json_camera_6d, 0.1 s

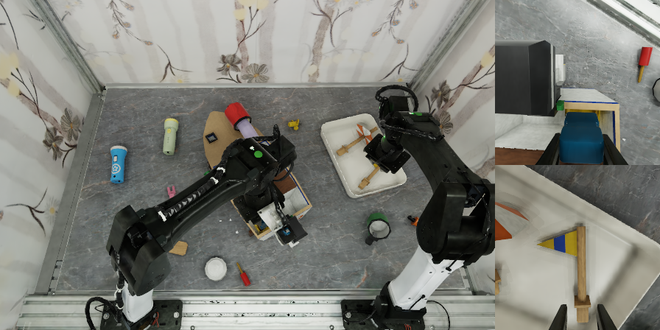R 385 -1 872, 18 34 92, 69 63 -36, 26. L 44 128 733, 18 62 76, -87 47 -18, 39. Camera 858, 0 -45 -89
{"right": {"position": [0.385, -0.001, 0.872], "rotation": [0.704, -0.700, 0.122, 0.689, 0.629, -0.361], "gripper": 0.026}, "left": {"position": [0.044, 0.128, 0.733], "rotation": [0.465, 0.631, -0.621, -0.867, 0.466, -0.176], "gripper": 0.039}}

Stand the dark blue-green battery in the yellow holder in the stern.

{"right": {"position": [0.385, -0.001, 0.871], "rotation": [0.704, -0.700, 0.122, 0.689, 0.629, -0.360], "gripper": 0.027}, "left": {"position": [0.045, 0.132, 0.747], "rotation": [0.472, 0.621, -0.626, -0.868, 0.451, -0.207], "gripper": 0.000}}
